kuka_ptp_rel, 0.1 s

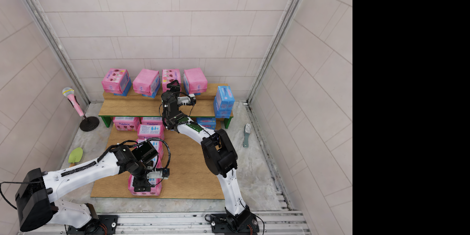R joints 34 125 100 24 46 91, 573 -61 279, 98 -21 -1, 1 0 100, 92. L joints -52 83 61 -57 9 38, 153 64 107, -2 -24 -97, 100 -3 -1, 81. Camera -105 -59 860, 64 0 -77, -1 -100 -1

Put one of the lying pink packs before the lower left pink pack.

R: PTP_REL {A1 -0.12, A2 0.33, A3 0.56, A4 -0.24, A5 -0.13, A6 -0.01}
R: GRIP(92.8)
L: PTP_REL {A1 0.04, A2 -0.07, A3 0.78, A4 -0.89, A5 0.01, A6 0.04}
L: GRIP(81.2)
